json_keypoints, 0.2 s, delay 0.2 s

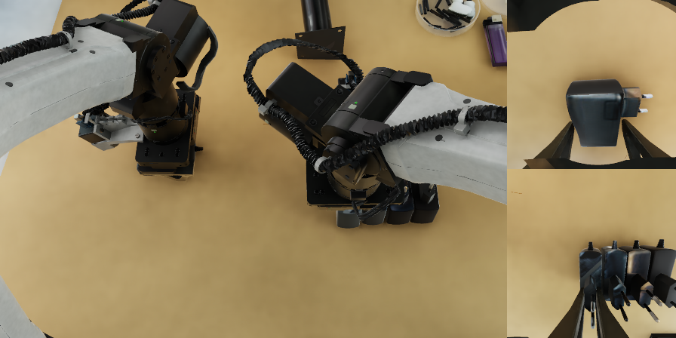R 232 -46 63, 15 -1 -99, 1 -100 1, 14. L 303 179 22, 0 0 -100, 100 -2 0, 63. Camera -4 0 701, 38 10 -92, 3 -99 -10
{"right": {"points": [214.0, -45.7, 181.7, 232.1, -29.5, 63.0, 232.6, -63.5, 63.3]}, "left": {"points": [303.5, 178.4, 141.6, 344.8, 177.5, 21.4, 261.5, 179.5, 21.7]}}

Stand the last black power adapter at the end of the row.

{"right": {"points": [215.2, -44.5, 181.2, 234.2, -21.0, 62.5, 234.8, -70.1, 63.0]}, "left": {"points": [303.5, 178.4, 141.5, 338.7, 177.7, 21.4, 267.6, 179.4, 21.6]}}
